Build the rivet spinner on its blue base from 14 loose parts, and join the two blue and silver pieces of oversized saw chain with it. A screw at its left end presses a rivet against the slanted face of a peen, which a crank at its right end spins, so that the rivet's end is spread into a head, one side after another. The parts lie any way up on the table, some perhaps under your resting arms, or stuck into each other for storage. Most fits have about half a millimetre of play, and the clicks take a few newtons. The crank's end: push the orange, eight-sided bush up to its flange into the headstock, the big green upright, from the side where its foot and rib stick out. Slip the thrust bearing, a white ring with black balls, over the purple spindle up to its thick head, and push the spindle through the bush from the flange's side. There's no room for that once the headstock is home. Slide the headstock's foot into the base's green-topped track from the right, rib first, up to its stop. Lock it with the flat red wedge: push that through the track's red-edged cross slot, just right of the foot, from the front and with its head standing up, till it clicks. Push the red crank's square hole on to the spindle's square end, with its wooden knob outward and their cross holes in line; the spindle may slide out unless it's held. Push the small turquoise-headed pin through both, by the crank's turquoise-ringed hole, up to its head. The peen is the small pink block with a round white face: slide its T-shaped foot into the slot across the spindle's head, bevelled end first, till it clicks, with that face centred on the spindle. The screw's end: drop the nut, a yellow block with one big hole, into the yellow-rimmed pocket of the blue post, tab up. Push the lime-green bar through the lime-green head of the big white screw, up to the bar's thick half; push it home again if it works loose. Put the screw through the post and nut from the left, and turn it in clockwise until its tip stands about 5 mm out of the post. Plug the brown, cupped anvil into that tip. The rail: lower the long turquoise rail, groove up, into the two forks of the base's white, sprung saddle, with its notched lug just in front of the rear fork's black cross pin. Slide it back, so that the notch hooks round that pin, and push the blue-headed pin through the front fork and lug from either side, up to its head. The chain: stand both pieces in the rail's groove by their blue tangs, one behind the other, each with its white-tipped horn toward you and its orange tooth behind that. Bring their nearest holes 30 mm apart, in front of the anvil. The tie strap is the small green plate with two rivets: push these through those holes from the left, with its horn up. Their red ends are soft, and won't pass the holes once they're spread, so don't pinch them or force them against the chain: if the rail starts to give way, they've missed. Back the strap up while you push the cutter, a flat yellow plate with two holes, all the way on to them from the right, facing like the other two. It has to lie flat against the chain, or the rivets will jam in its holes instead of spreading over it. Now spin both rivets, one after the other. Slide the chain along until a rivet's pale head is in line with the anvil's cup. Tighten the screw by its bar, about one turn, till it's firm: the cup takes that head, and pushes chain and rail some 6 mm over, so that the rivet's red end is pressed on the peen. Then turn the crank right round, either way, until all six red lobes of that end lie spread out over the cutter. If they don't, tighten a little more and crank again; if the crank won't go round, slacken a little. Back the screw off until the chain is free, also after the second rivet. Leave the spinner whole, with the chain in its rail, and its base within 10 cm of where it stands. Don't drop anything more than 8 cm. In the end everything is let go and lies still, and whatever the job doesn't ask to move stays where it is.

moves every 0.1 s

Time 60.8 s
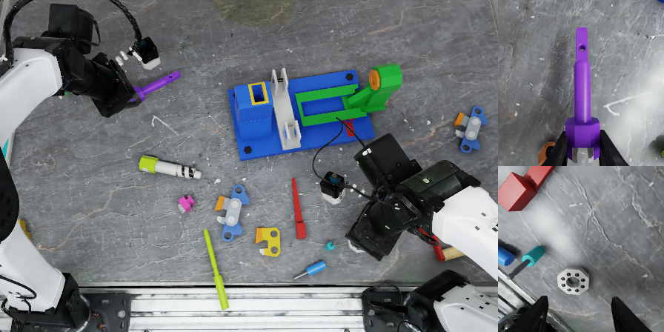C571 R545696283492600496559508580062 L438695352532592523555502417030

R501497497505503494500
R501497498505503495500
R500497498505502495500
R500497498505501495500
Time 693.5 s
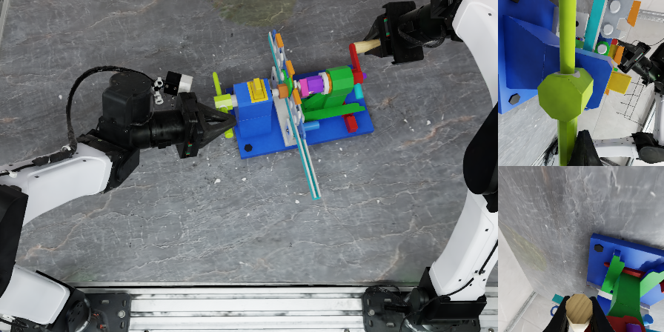C571 R550681370457586528518539410020 L488676331591534525526408529000

R505551485497500499500 L499504500
R505542478495499499500 L499504500
R504528477496499499500 L499503500
R502508491 L499502500
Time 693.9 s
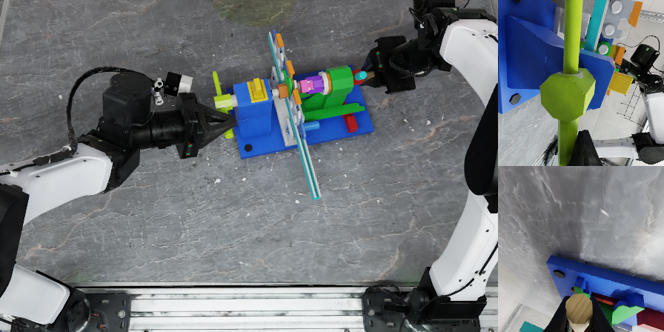C571 R551696362459589521519530407020 L488677331591534525526408530000

R500499497505499501500 L499502499
R500499497505499502500 L499502499
R501500495504499502500 L499502499
R501500495503499502500
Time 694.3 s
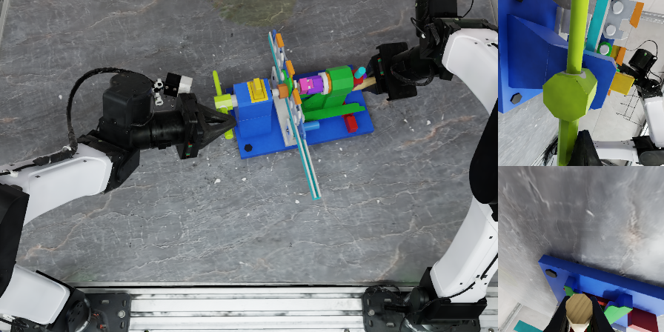C571 R552696359459589522519532407020 L487677330591534525526408531000

R500500496503499502500
R500500495503499502500
R501501494
R500501495
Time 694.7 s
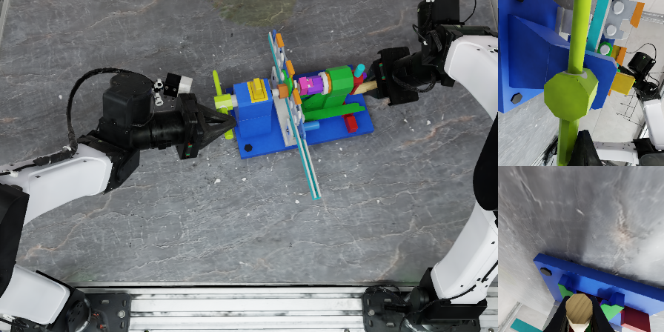C571 R553696357459588523519533408020 L487677330591534525526409531000

R500500498
R499500499
hold
hold
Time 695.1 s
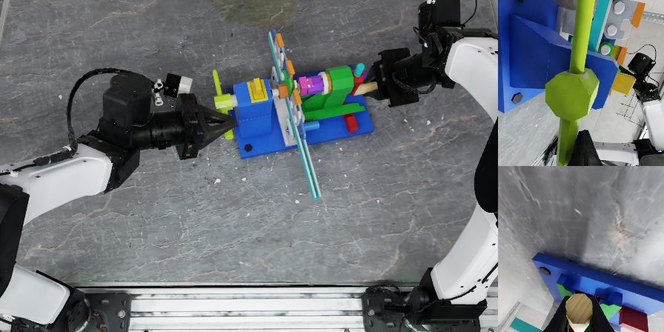C571 R553696357459588524519534408020 L487677330590535525526409531000

R502498488 L500501500
R504495476 L501501500
R506487469 L501502500
R506480470 L501502500
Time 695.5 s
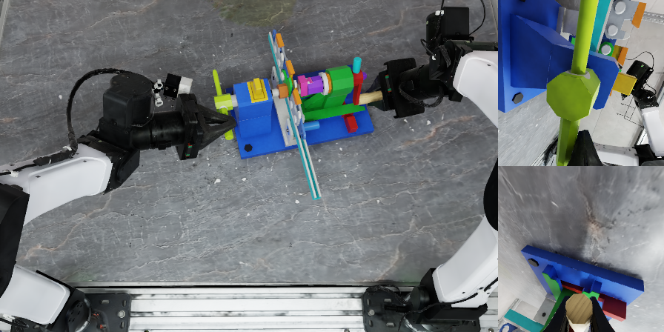C571 R554694350458587525519535408020 L487678330590535525527409531000

R505474476 L501503499
R504469480 L501502499
R502464487 L501502499
R501461493 L501503499
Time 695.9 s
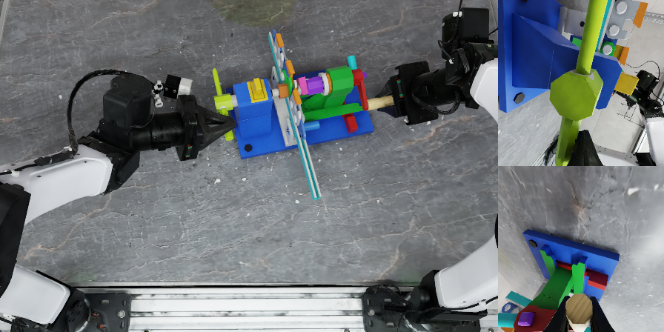C571 R556686344459588525520535409020 L487678330590535525526409531000

R498459503 L501504499
R497458510 L502505499
R494460519 L501505499
R492465527 L501506498
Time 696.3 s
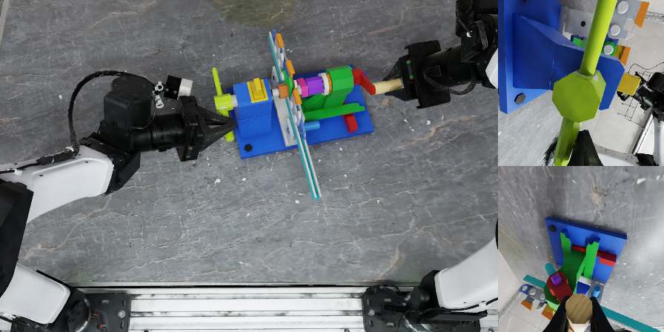C571 R555673347459587526521537410020 L487679330591534525526409531000

R491479531498502501500 L501505498
R492489533496502501500 L501504499
R491495538498503501500 L502502500
R490500543500503501500 L502500500
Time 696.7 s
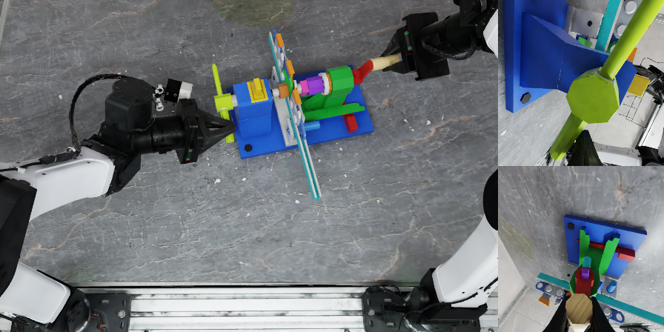C571 R553669356458588523521534408020 L487680329590535524527409532000

R491511542501503501500 L502498500
R491520541 L502498501
R492529536 L502497501
R493538534 L502497501
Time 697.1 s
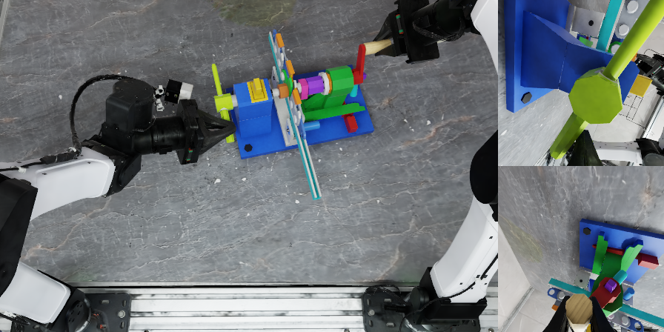C571 R551671364457587524520535408020 L487681329590535524527409532000

R495547527 L502497501
R496554520 L501497501
R499560509 L501497502
R501564499497501498500 L500497502
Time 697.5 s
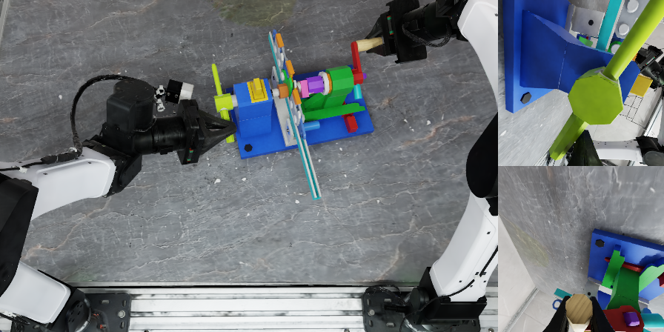C571 R550679370455584530518541410020 L488681329590535524527409532000

R502555495495500497500 L500497501
R505548484493500496500 L500498501
R506541477492500496500 L500498502
R507540473492500496500 L500498501
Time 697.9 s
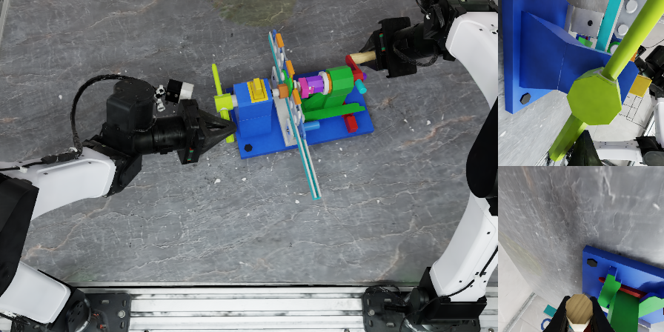C571 R551690368456585530517541410020 L488681329590535525527409532000

R505528476492499497500 L500498501
R503514481496499498500
R502507485498499498500
R503507483498499498500
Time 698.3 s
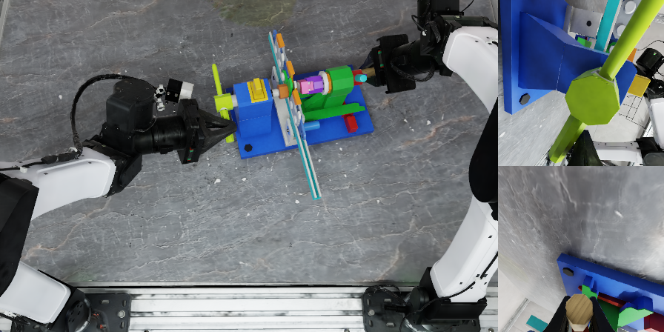C571 R552694363458586528518538409020 L488680329590535525527409531000

R502506483497498499500
R502506483497498499500
R502505483497498500500
R502505482497498500500
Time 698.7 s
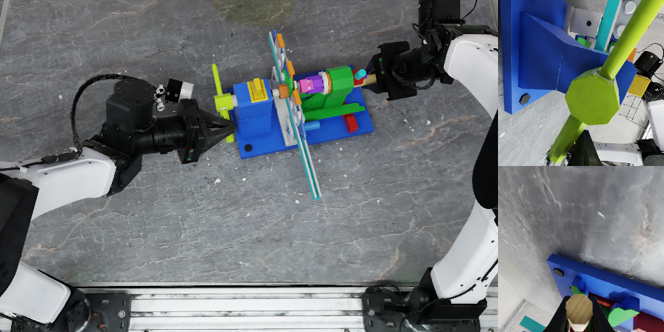C571 R552696360458587528518538409020 L488680329590535525527409531000

R501504485497498500500
R501503489497499500500
R500502492
R500502493
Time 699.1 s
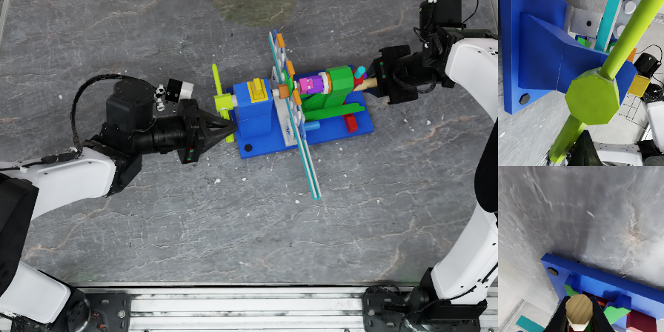C571 R553696359458587527518537409020 L488680330590535525527409531000

R500502493
R500502493
R500502493
R500502493
R500502495
R500502496
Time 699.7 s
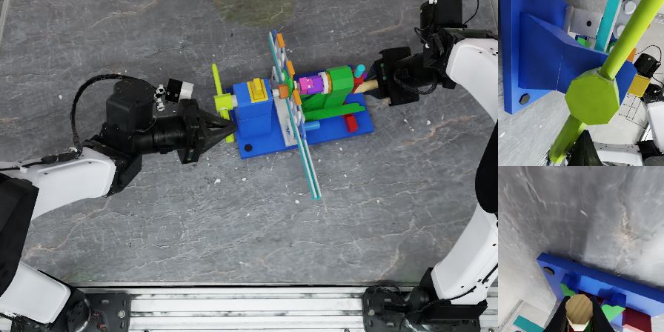C571 R553696358458587526519536409020 L488680330590535525527409531000

R499502498
hold
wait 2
R502499488
R505496476
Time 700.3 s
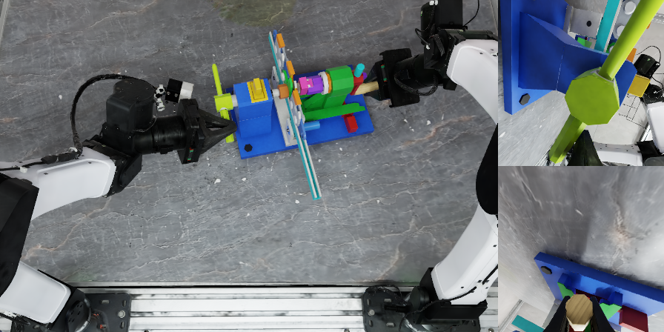C571 R553696356458587525519535408020 L488680330590535525527409531000

R506488468
R506481469
R505474475
R504468479
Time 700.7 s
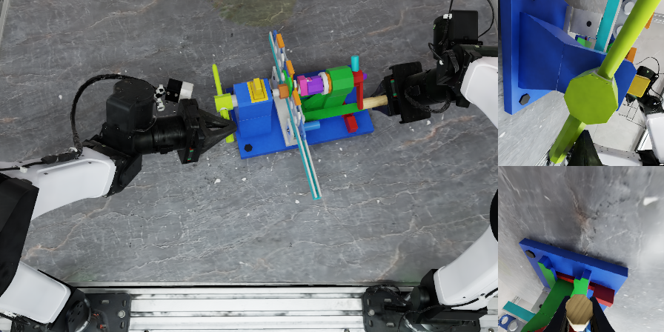C571 R555691346459588525520535409020 L488680330590535525527409531000

R503462487
R501457493
R499454503
R497452511
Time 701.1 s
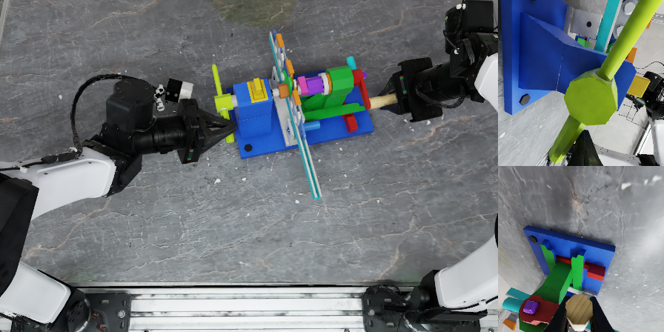C571 R556682343459589522521532408020 L488680330590535525527409531000

R495453522503501501500
R493456531504502502500
R492468540504502501500
R492476545504503501500
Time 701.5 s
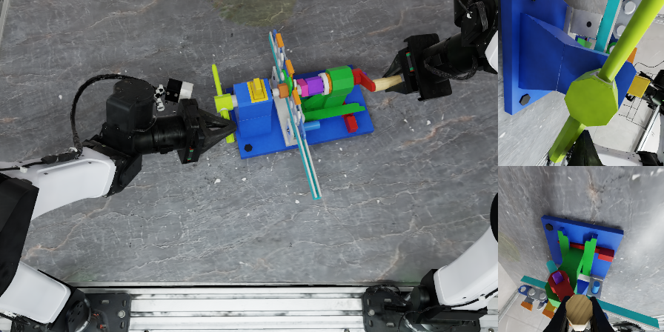C571 R555673347459589517522528407020 L488680330590535525527409531000

R490484552506503501500
R489490560509503502500
R488502564511504501500
R487514564511504501500
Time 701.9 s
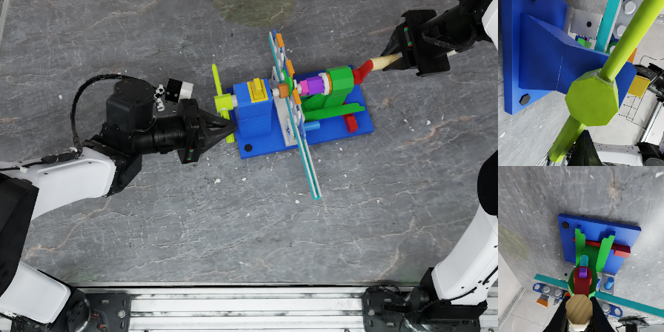C571 R553669356458589517521528406020 L488681330590535525527409531000

R488529557510503501500
R490540550507503500500
R493550536504503499500
R495557526502502498500
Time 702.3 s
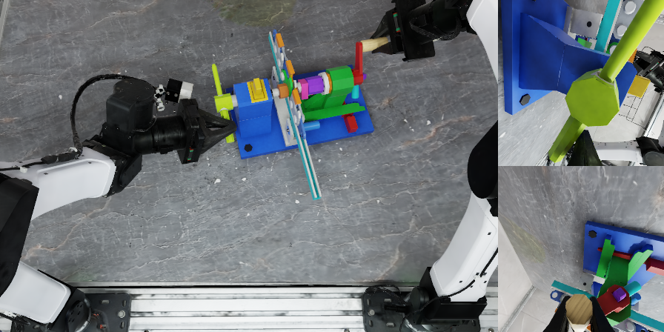C571 R551673367455586526519537409020 L488681330590535525527409532000

R499562513500502498500
R502565501498502497500
R502555496495501496500
R505548485493501496500
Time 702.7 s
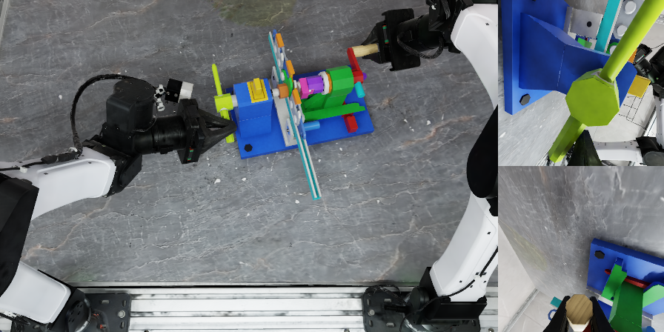C571 R550684370454583532518543412020 L488681330590535525527409532000

R507541478492501495500
R507540474491501495500
R506527477492500496500
R504511484497500498500
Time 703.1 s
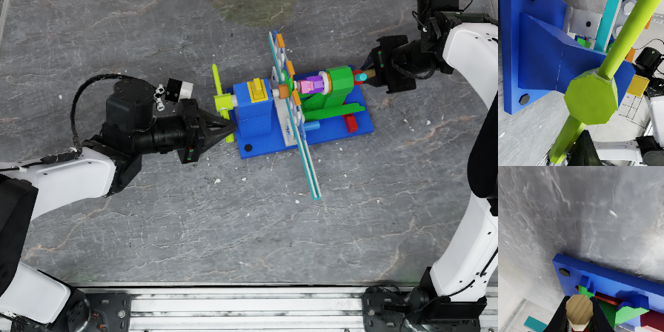C571 R552695363457587524518534408020 L488680330590535525527409531000

R504502492
R503502493
R502500495
R501500496
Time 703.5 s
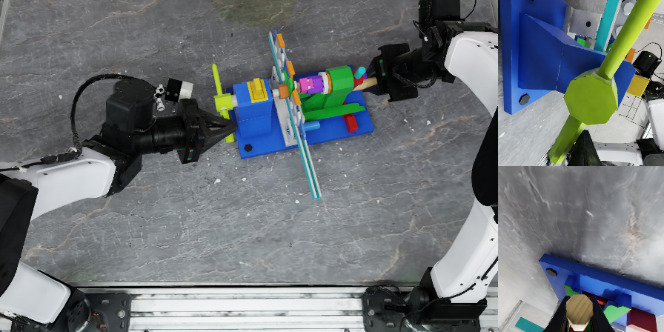C571 R552696359458588524519534408020 L488680330590535525527409531000

R501501496
R501501496
R500501498
hold
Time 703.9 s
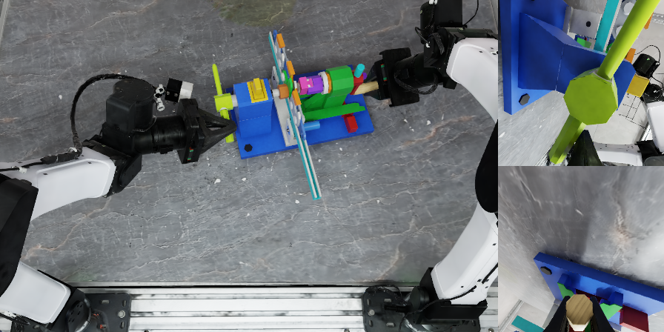C571 R553696357458587524519535408020 L488680330590535525527409531000

hold
hold
hold
L494492500
L489484500
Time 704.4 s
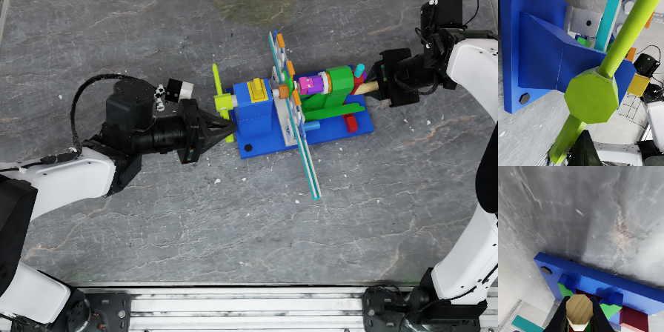C571 R553696357458587525519535408020 L487680329590535525527409532000

L478480500
L469477503
L473482515
L482488522
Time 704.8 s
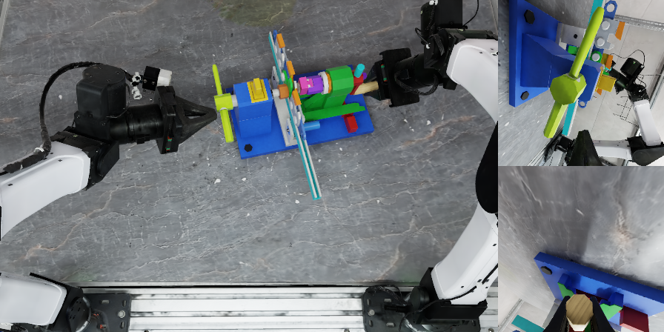C571 R553696357458587525519535408020 L479672334590534528525408530000

L491492524499503501500
L495501515497503501500
L496507511496502501500
L496507510496502501500
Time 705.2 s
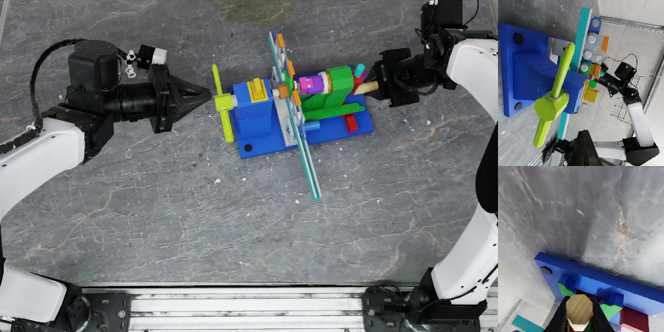C571 R553696357458587525519536408020 L477669340590534526526408529000

L496504513497501500500
L495502513
L496503510
L497504509
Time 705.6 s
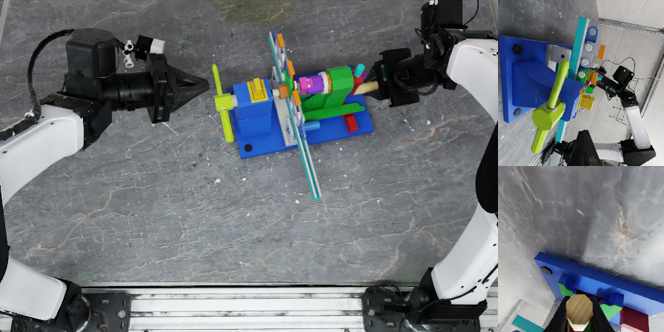C571 R553696357458587525519536408020 L476668344590534526526408529000

L497504509
L497503509
L497504508
L498505506
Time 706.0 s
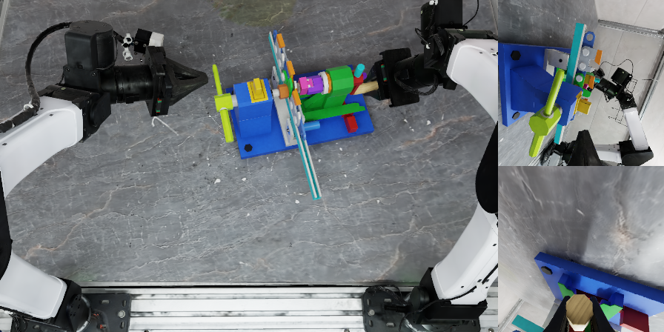C571 R553696357458587525519536409020 L476667347590534526526408529000

L498506503
L498506502
L498506501
L499505502
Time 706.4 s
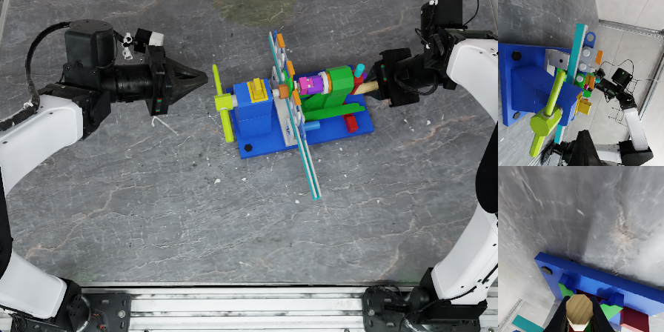C571 R553696357458587525519536409020 L476668347590534525526408530000

L499505502
L499504502
L499503501
hold
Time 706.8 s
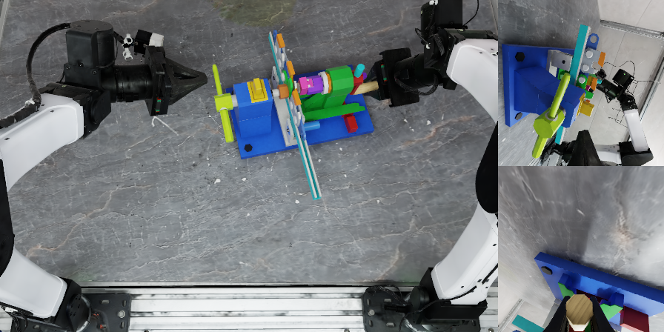C571 R553696357458587525519536409020 L475669347590535525526409531000

hold
hold
L511504503
L521508506
L525514513
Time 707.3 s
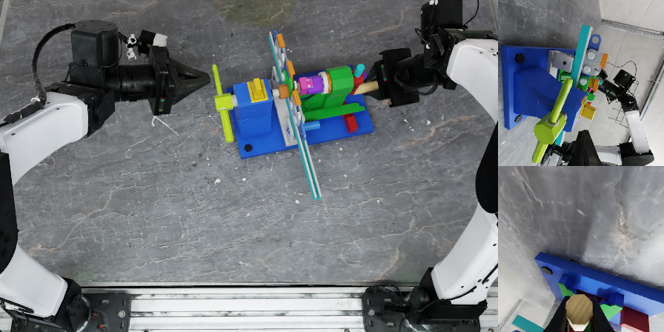C571 R553696357458587525519536409020 L478671348591535524527409532000

L526516517
L514524521
L504530523502497500500
L499524517502497500500
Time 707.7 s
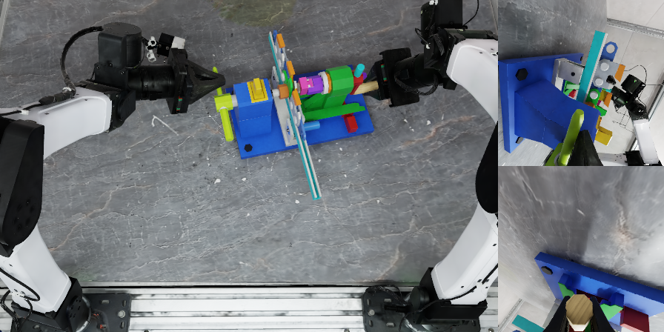C571 R553696357458587525519536408020 L483680352591535522527409533000

L500527506502498500500
L499530498503498500500
L499527496503498500500
L501533483
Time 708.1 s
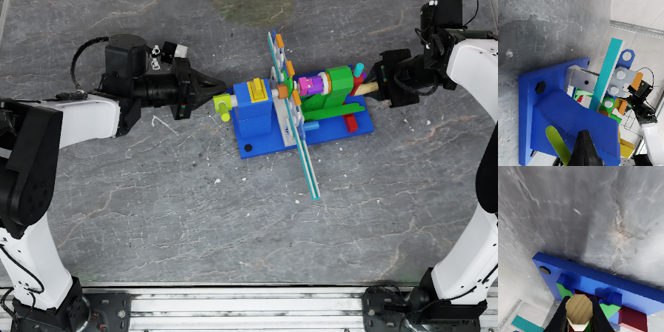C571 R553696357458587524519535408020 L483688353591534523527409531000

L503531474
L503523477
L507514471
L510505466
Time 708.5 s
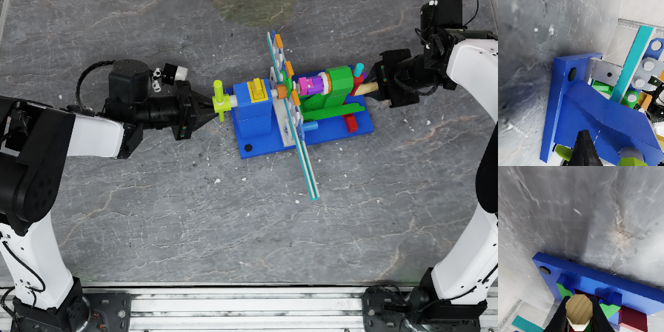C571 R553696357458587524519535408020 L483696344591535523527409532000

L508501469
L509483470
L508466473505498499500
L507451474505498498500
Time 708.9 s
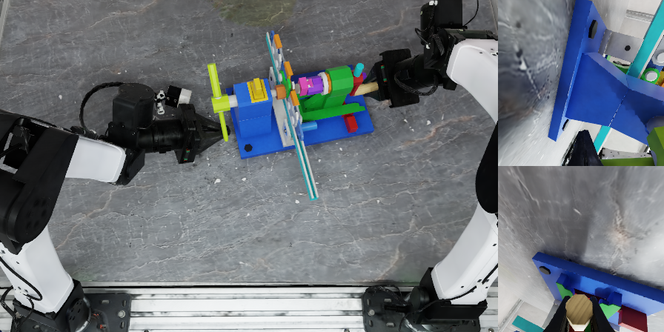C571 R553696357458587524519535408020 L485694333590536522528410533000

L506446478504498498500
L500448493501497499500
L495455501498497501500
L492464516496497502500
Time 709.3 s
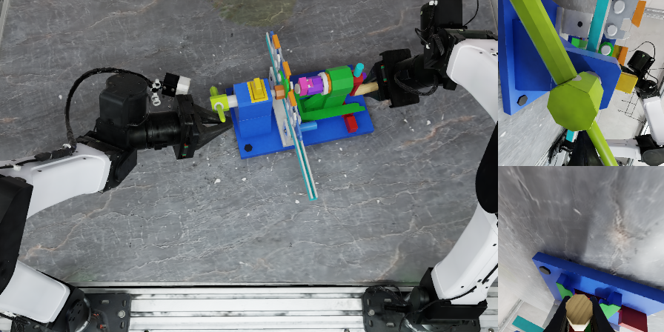C571 R553696357458587524519535408020 L486677331591533523526408528000

L490467527497498502500
L487479535498498502500
L486492536
L491506523496500502500
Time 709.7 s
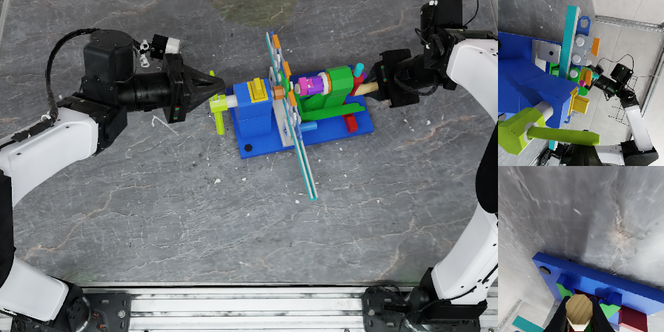C571 R553696357458587524519535408020 L483667345591533527525407528000

L491522520495501502500
L492526520496501501500
L494521519
L494523515
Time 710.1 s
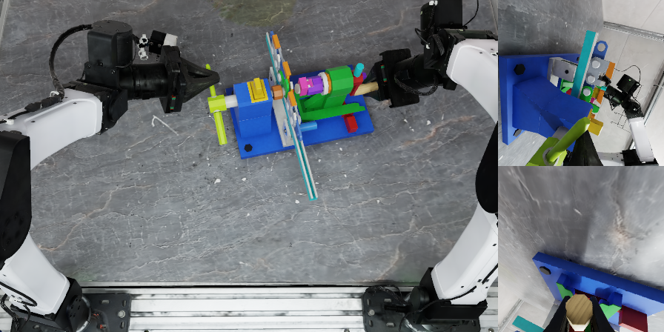C571 R553696357458587524519535408020 L480676351590535524527409533000

L497520509
L498517508
L499516506
L499513504503500500500
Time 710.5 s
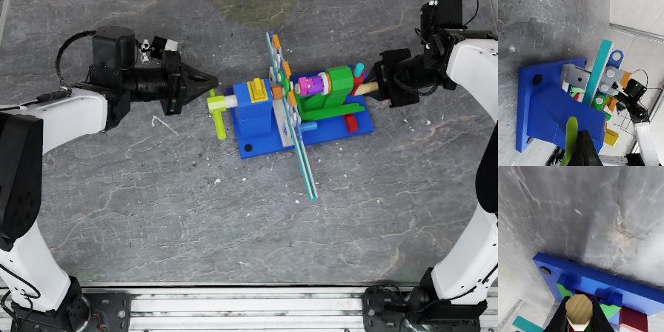C571 R553696357458587525519535408020 L479682353590536523527410534000

L500511502504500500500
L499508501
L499509499
L499511497
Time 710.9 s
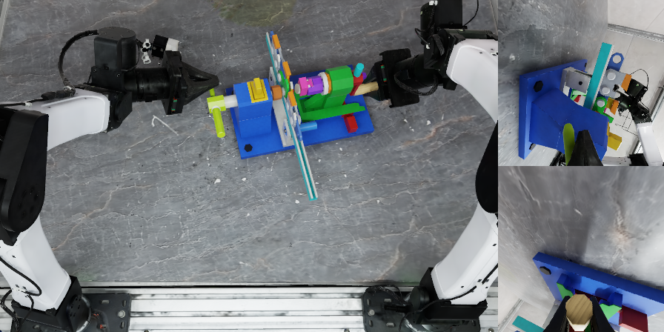C571 R553696357458587525519535408020 L479683354591535524527409530000

L499514495
L499516493
L499517493
L499514494
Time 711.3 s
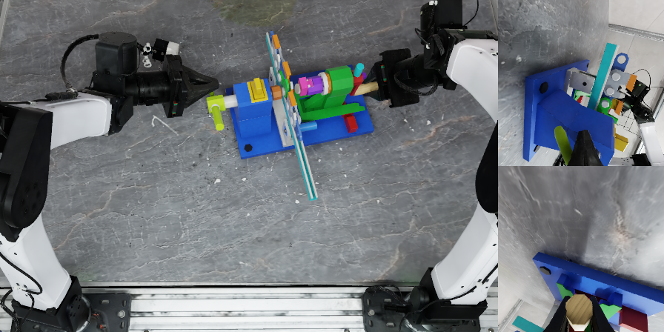C571 R553696357458587525519535408020 L479686354591535525527408530000

L499510495
L499508495
L499507495
L499507495
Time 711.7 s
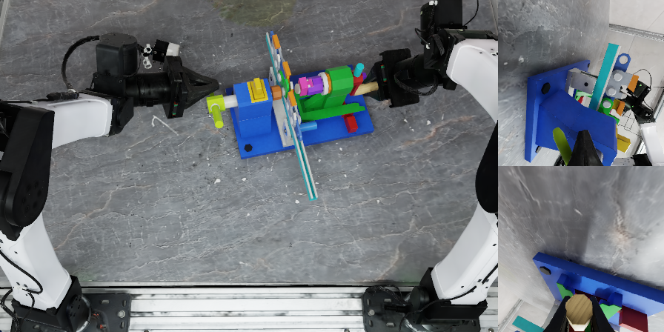C571 R553696357458587525519535408020 L479686354591534525527408530000

L500507495
L500506496
L500504498
L500502499
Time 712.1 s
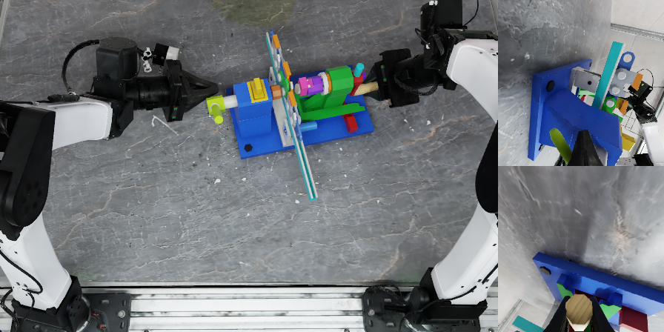C571 R553696357458587525519535408020 L479687353591535524527409530000

hold
hold
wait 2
R500499500500500500523 L495493501
R500499500500500500523 L489484502
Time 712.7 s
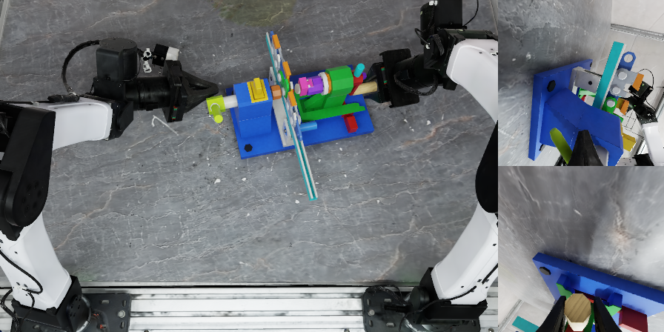C571 R553697357458587524519535408034 L479688352590535524527409531000

R500499500500500500515 L478480498
L468473495
R505485496 L476471495502501498500
R511472491 L489476493503503498500
